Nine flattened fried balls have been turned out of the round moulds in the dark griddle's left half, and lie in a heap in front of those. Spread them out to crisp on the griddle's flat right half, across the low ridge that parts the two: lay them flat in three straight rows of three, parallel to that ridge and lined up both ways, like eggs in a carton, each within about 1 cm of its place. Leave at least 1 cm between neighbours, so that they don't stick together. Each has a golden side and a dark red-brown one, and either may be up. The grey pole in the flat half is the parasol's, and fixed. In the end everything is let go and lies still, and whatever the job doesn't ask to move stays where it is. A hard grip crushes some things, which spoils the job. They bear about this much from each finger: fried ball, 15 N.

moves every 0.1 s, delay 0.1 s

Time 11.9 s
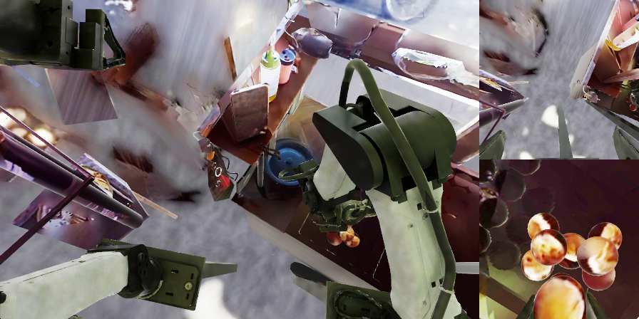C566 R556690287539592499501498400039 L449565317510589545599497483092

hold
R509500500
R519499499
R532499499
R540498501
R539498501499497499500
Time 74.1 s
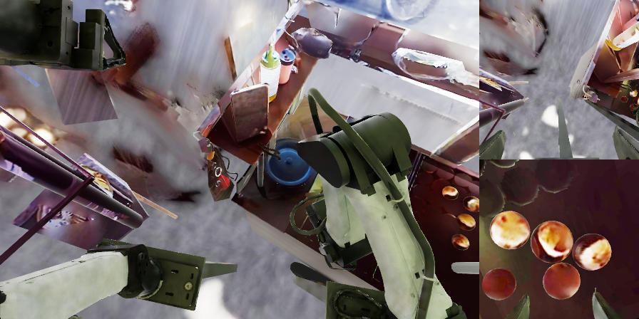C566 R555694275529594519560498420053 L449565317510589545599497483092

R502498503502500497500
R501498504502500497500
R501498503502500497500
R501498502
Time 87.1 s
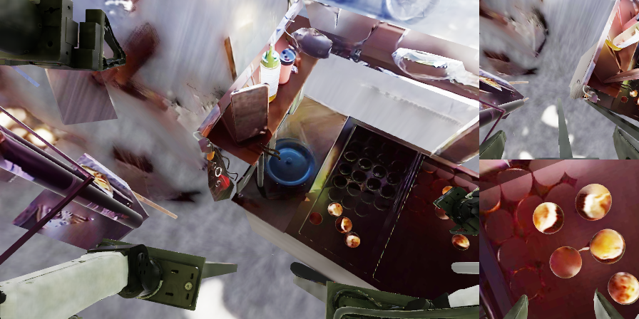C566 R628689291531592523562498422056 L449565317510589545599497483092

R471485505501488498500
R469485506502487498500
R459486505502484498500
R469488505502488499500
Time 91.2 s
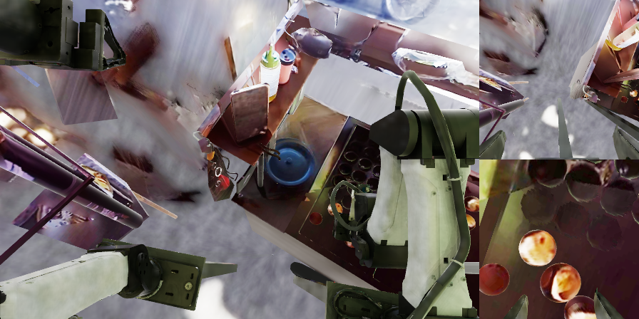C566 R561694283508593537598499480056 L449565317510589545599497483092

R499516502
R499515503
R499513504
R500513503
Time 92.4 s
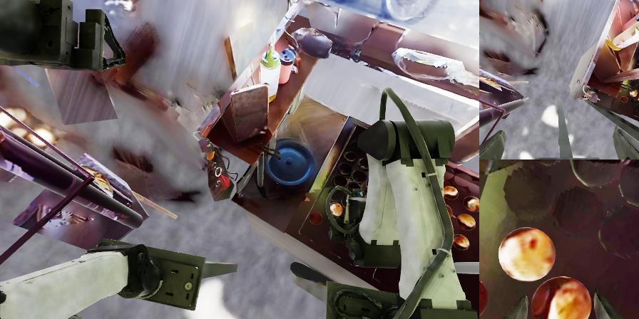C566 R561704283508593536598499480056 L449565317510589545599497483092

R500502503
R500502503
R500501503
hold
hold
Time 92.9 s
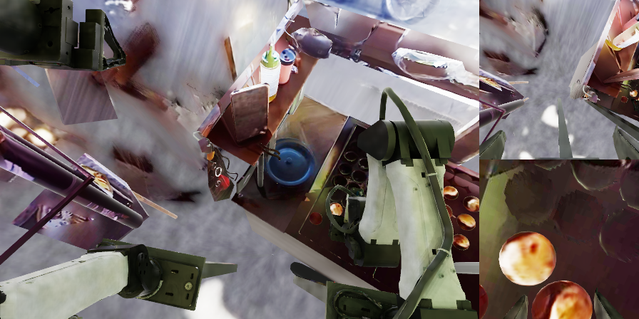C566 R561705284508593537598499480056 L449565317510589545599497483092

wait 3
R500501499499500500495
R500501499499500500495
R500500499499500500495
R500500499499500500495
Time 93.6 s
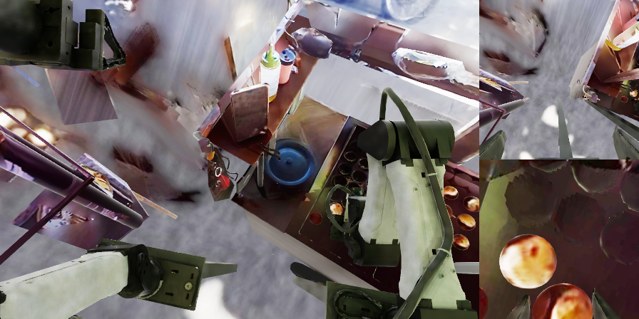C566 R561705284508593537598499480051 L449565317510589545599497483092

R500500499500500500495
R500499500500500500495
R500499500500500500495
R500499500500500500495
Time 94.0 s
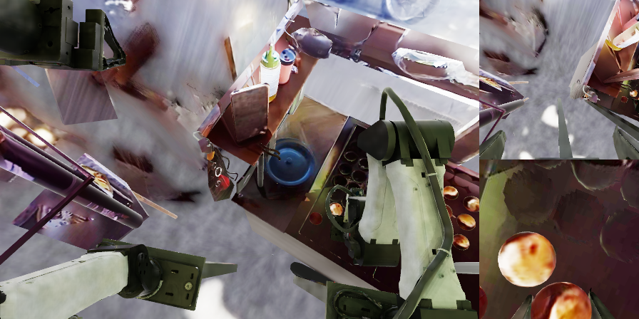C566 R561705284508593536598499480044 L449565317510589545599497483092

R500499500500500500495
R500499500
hold
hold
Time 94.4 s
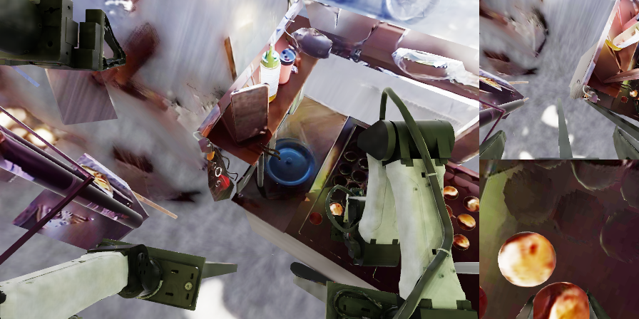C566 R561705284508593536598499480040 L449565317510589545599497483092

hold
R500500500
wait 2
R500500500
R500494505502500500500
R500489509503500500500
R500481507
R500475504501500500500
R500475496
R500476495499500500500
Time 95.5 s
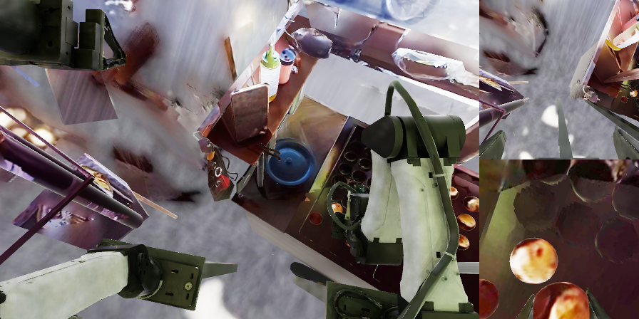C566 R561700285508592537598499480040 L449565317510589545599497483092

R500484495
R500491499
R500496500
R500496500
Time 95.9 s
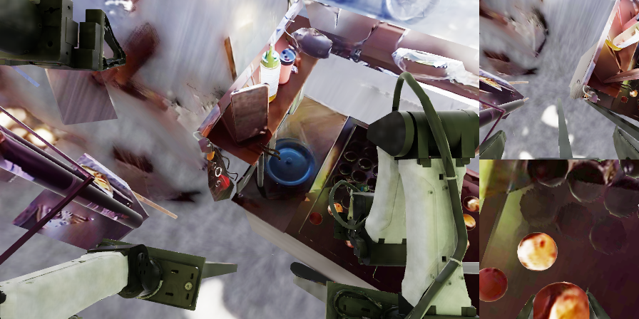C566 R561696284508593536598499480040 L449565317510589545599497483092

R500496500
R500496500
R500497500
hold
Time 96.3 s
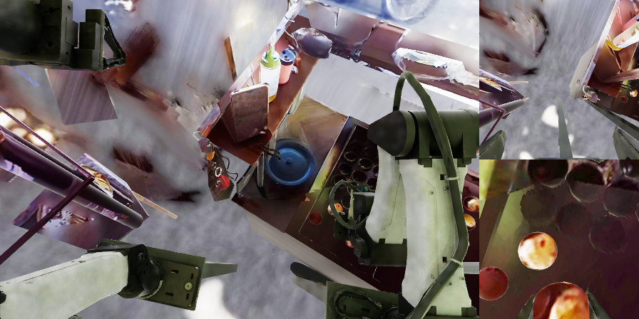C566 R561695284508593536598499480040 L449565317510589545599497483092

hold
hold
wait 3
R510499500500503500500
R520497499500507500500
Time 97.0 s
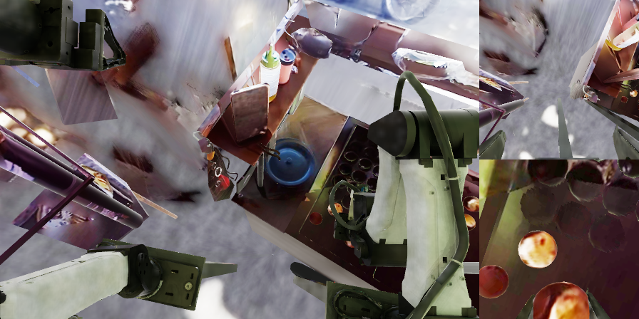C566 R561695283508593536598499480040 L449565317510589545599497483092

R532496498500512500500
R539495496500513500500
R536496496499512501500
R536496496499511501500
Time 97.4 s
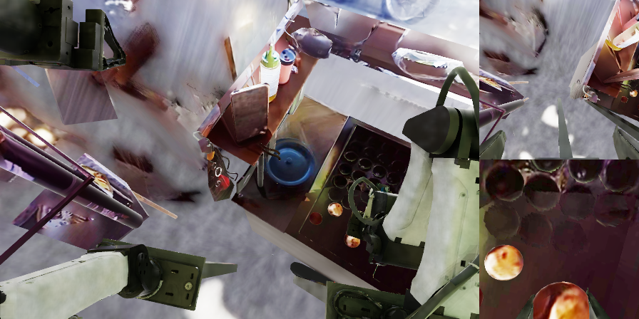C566 R572693283516593535594497465040 L449565317510589545599497483092

R536496499500511501500
R537497502502511501500
R539498505503512501500
R542498508503512501500
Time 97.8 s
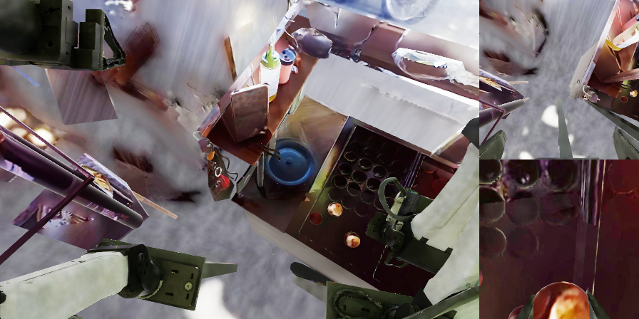C566 R585692280521594529586496449040 L449565317510589545599497483092

R542497509504512500500
R545497510505512499500
R545499508504513500500
R544500506503513500500
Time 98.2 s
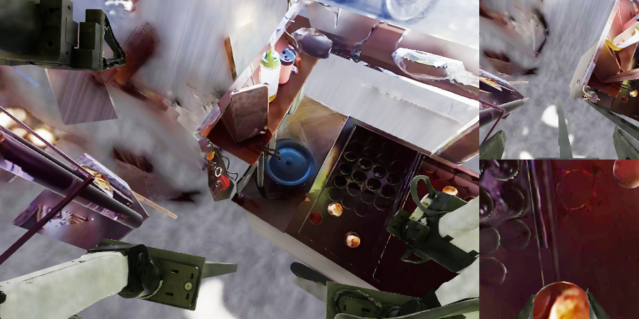C566 R598691280525594525576496435040 L449565317510589545599497483092

R546500507504513499500
R547501507504514499500
R546502505503514500500
R546506505503514499500
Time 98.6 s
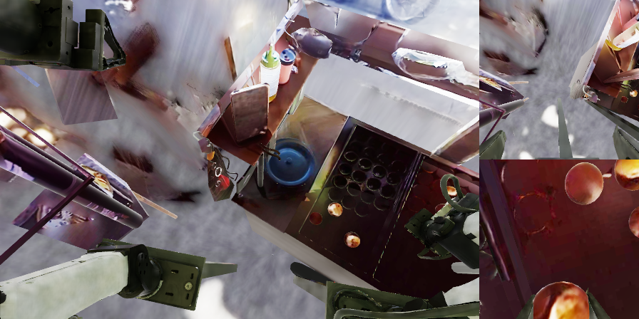C566 R611693279528594520566497425040 L449565317510589545599497483092

R544510505503513498500
R538514503503511499500
R525518498501509501500
R511523494499506503500
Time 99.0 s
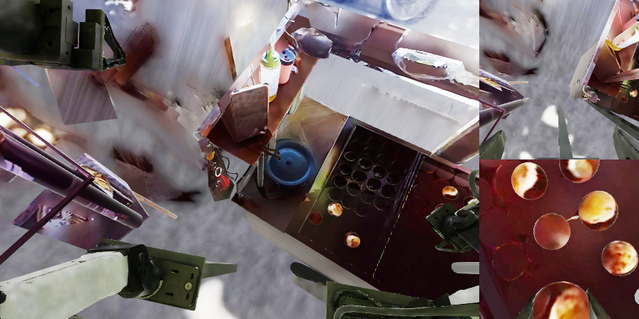C566 R625693282533592520556498417040 L449565317510589545599497483092

R504525494499504503500
R502525495499503502500
R502523495499503502500
R504519497
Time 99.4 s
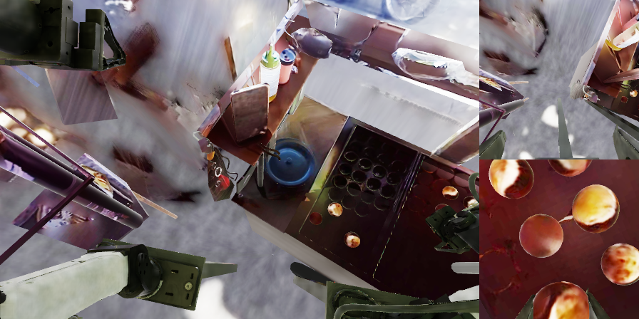C566 R626698281532593518554498416040 L449565317510589545599497483092

R506515498
R505515497
R504517497
R504518496
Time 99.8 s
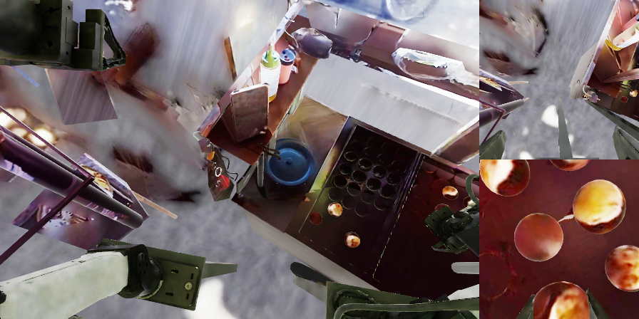C566 R626701281532593518554498416040 L449565317510589545599497483092

R503516496
R503512497
R504510497
R504509497
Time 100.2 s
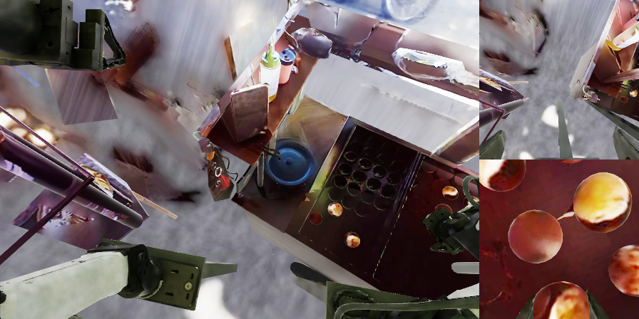C566 R626703281532593518553498415040 L449565317510589545599497483092

R504509497
R504509497
R502507497
R501504498
R501502500
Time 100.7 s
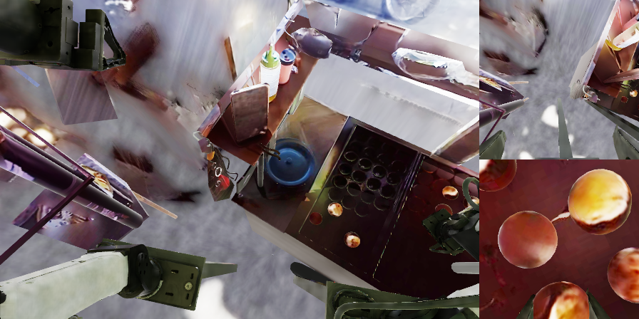C566 R627705280532593518552498415040 L449565317510589545599497483092

hold
hold
hold
hold
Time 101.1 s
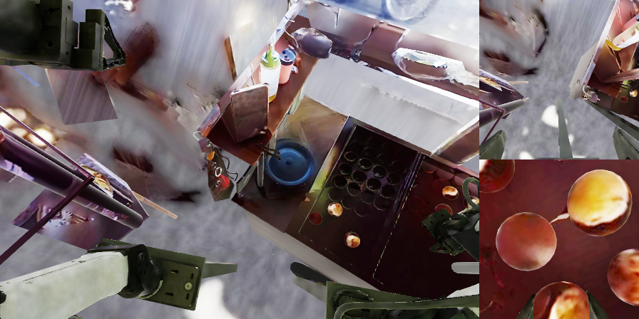C566 R627705280532593518552499415040 L449565317510589545599497483092

R500500500500500500513
R500500500500500500513
R500500500500500500507
hold
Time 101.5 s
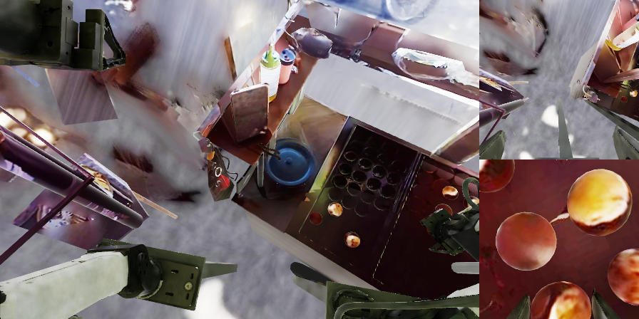C566 R627705280532593518552499415052 L449565317510589545599497483092

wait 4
R504490503501500499500
R509480507502500497500
R509470506502500497500
R510461507502500497500
R498453504502502498500
R487450501502504499500
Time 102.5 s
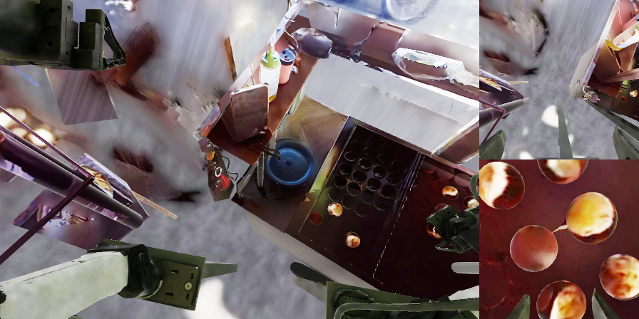C566 R629698281534592519552499414052 L449565317510589545599497483092

R472460499501507499500
R464471501501509499500
R457481501501511500500
R472485500501509500500
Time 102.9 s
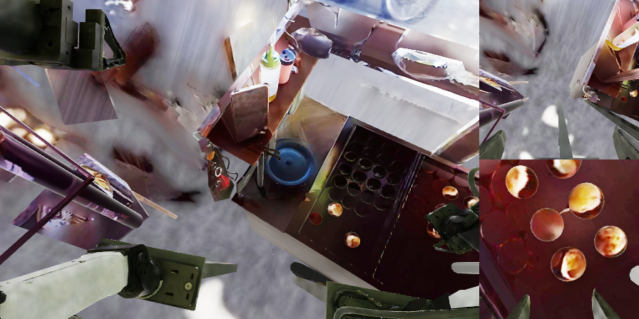C566 R620688280534592517546499411052 L449565317510589545599497483092

R476487501502511498500
R473487502503512497500
R461489500502512498500
R472490499501510499500
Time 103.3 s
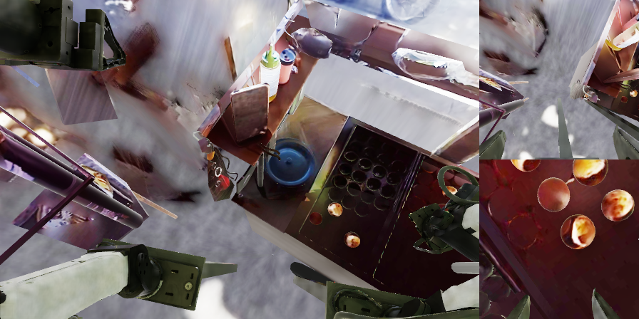C566 R609687279535593514538499408052 L449565317510589545599497483092

R475491498502512498500
R472492499502513498500
R460493496501513499500
R470494496501512499500
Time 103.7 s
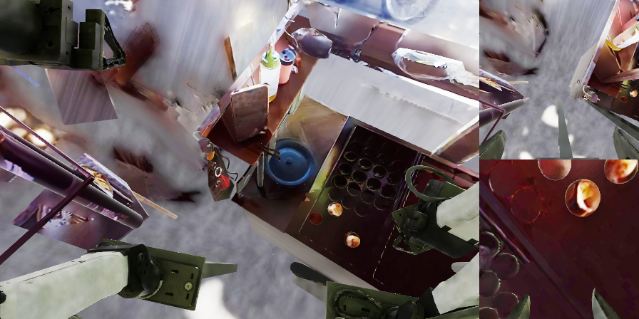C566 R598687279536593511530499405052 L449565317510589545599497483092

R471495492501514499500
R468496490500514498500
R459498488499514499500
R470497489500513499500
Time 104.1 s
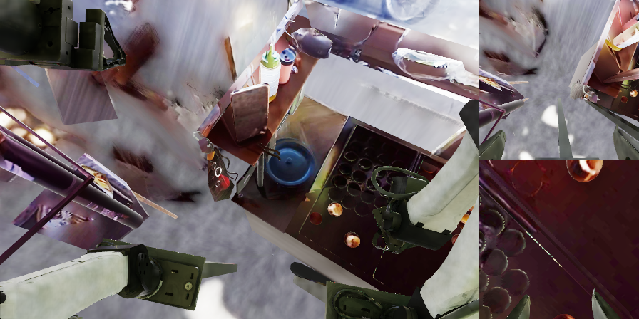C566 R587687279536593507522499402052 L449565317510589545599497483092

R474499489501514498500
R474501488500513498500
R472503489500512498500
R477504492501511498500
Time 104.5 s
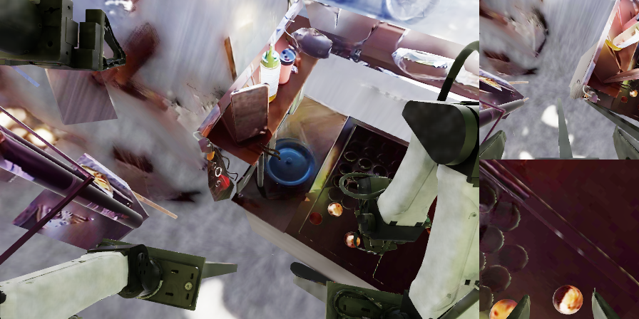C566 R577687276536593503512498401052 L449565317510589545599497483092

R484502495501510498500
R489504494500507498500
R493506495500505498500
R494507494499503497500
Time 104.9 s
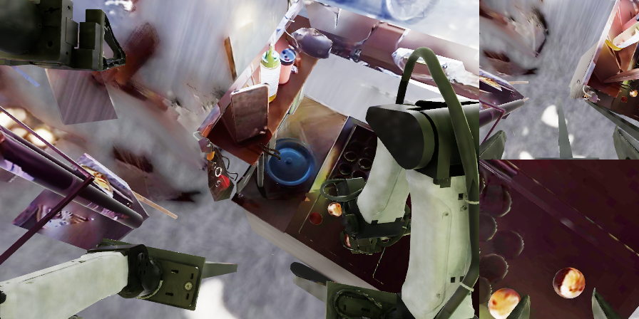C566 R571689275536593501504499400052 L449565317510589545599497483092

R495506494499502497500
R496505495
R497505494
R497505495
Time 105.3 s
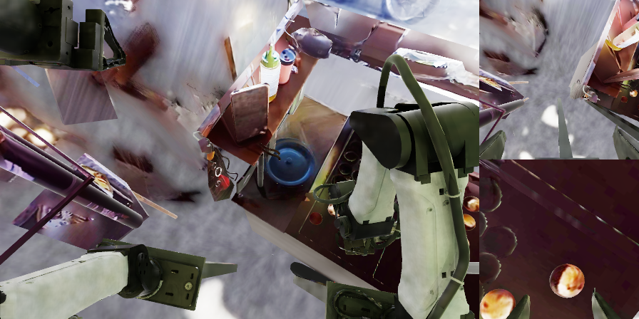C566 R569692274537593499501499400052 L449565317510589545599497483092

R498503497
R499500498
R500499498
R500498498
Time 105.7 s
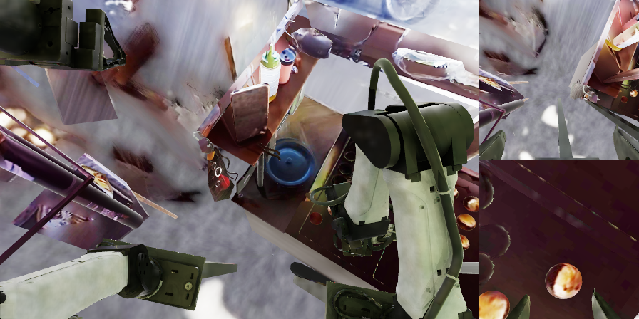C566 R568694273537593499500498400052 L449565317510589545599497483092

R500498498
R500498498
R501498499
R501499499
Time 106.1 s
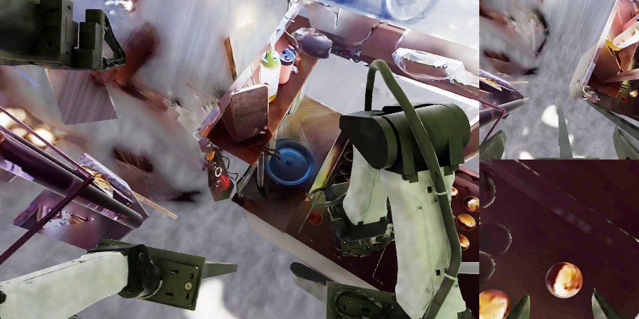C566 R568694274538593499501499400052 L449565317510589545599497483092

R501499499
hold
hold
hold
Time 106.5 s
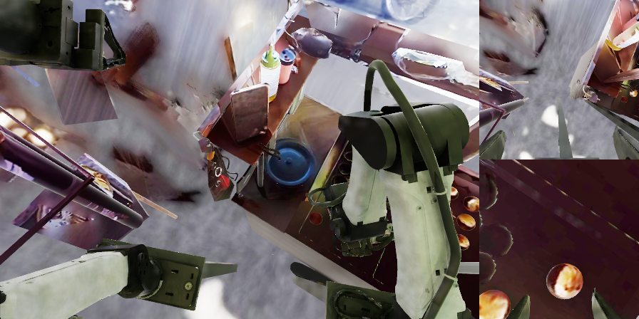C566 R568694274539592500501499400052 L449565317510589545599497483092

R501508498
R501516499
R502516498
R501515502
R500513504
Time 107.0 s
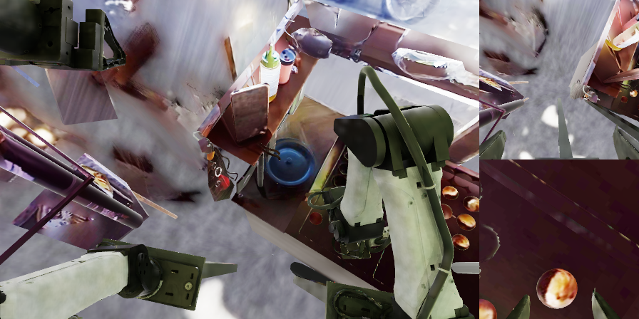C566 R569697272539592497501497400052 L449565317510589545599497483092

R501513503
R501512502
R501511503
R501510503
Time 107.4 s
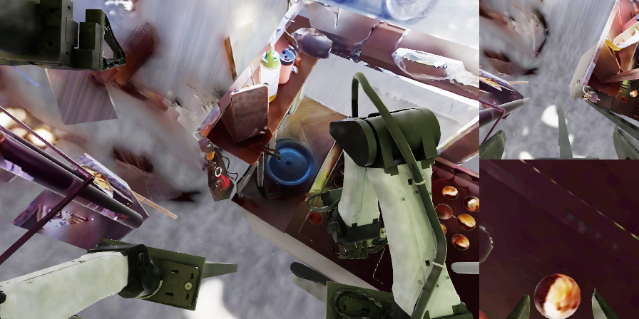C566 R569701272539592498501497400052 L449565317510589545599497483092

R500510504
R501509503
R501506504
R501504503
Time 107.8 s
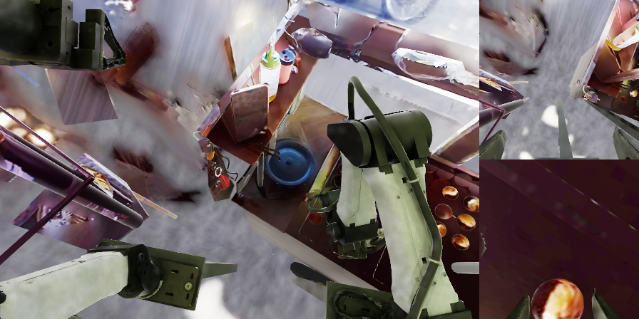C566 R569704272539592498501497400052 L449565317510589545599497483092

R500502503
R501502503
R501502503
R501502503
R500502502
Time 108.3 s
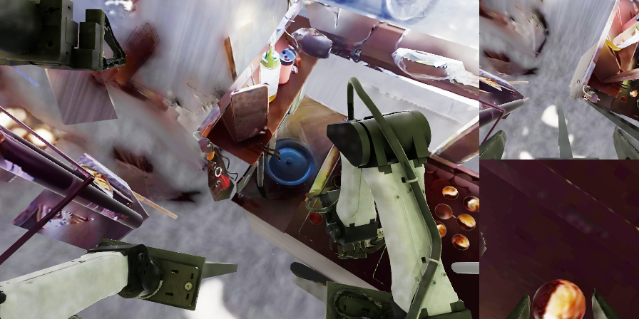C566 R569704272539592498502497400052 L449565317510589545599497483092

hold
hold
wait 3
R500500500500501501495
R500500500500501501495
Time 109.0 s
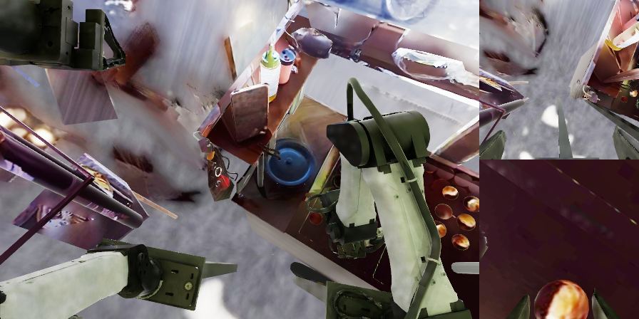C566 R569705273539592499502498400051 L449565317510589545599497483092

R500500500500500501495
R500500500500500501495
R499500500499500500495
R499500499499500500495
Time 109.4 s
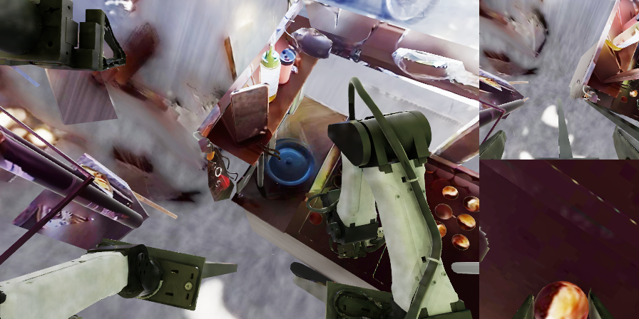C566 R569705273539592499502498400044 L449565317510589545599497483092

R498495504501500501495
R498490508502500501495
R498482506502500501495
R498474503
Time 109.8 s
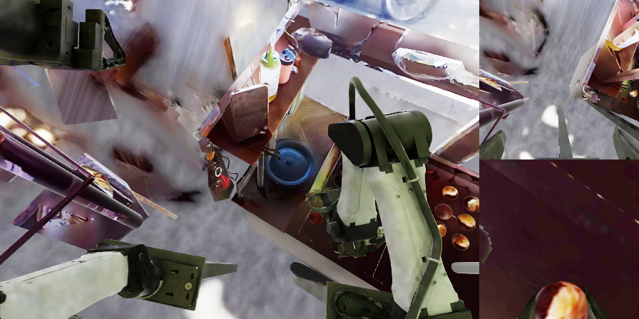C566 R569704274539592500502499400037 L449565317510589545599497483092

R500471496499500500500
R500473491497500500500
R500482494
R499489497
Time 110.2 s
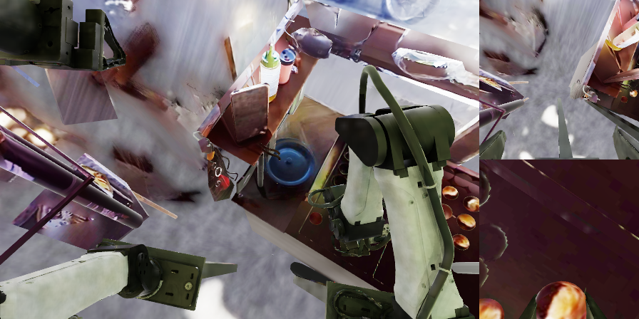C566 R569697274539592499502498400036 L449565317510589545599497483092

R499493497
R499493497
R499493497
R499494498
R499496499
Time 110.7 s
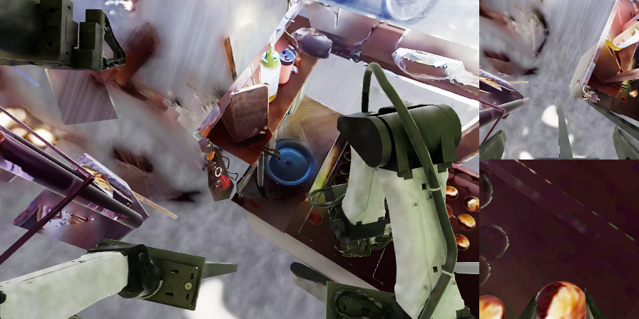C566 R569696273539592499502498400036 L449565317510589545599497483092

R499498499
R500498499
R500499499
hold
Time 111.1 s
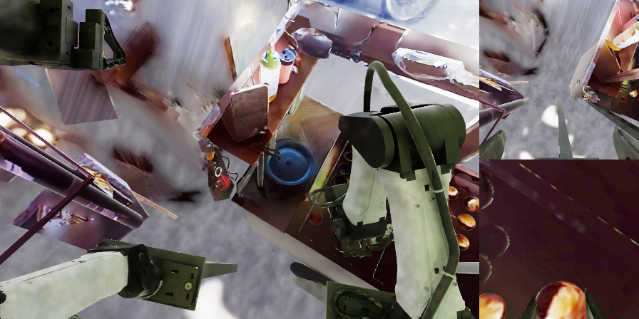C566 R569695273539592499502498400036 L449565317510589545599497483092

hold
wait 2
R508499505
R516498510
R527496518501500499500
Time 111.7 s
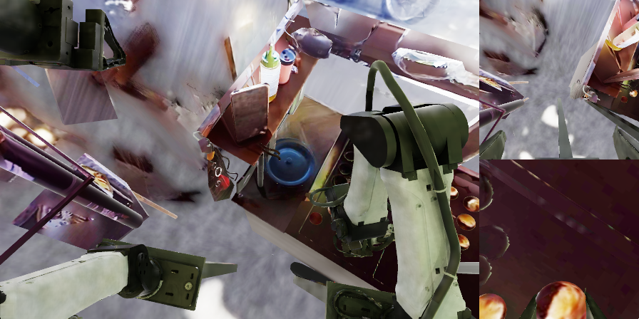C566 R570694273538592498501498400036 L449565317510589545599497483092

R532495525502498499500
R531496528502496498500
R533496533503495498500
R536495534503494498500
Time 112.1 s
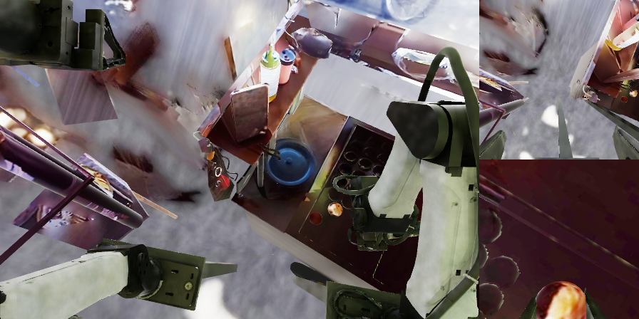C566 R579693277538593497497498400036 L449565317510589545599497483092

R538495533502495498500
R538495534502494498500
R538496534502494498500
R537496532502495498500
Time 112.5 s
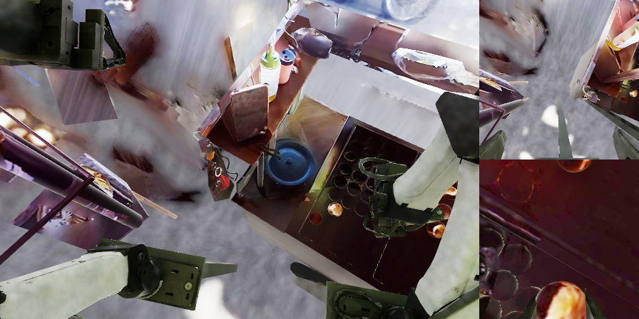C566 R591692285539592499497500400036 L449565317510589545599497483092

R538496532502495498500
R539495535503495498500
R539495535503496498500
R540496534503496498500
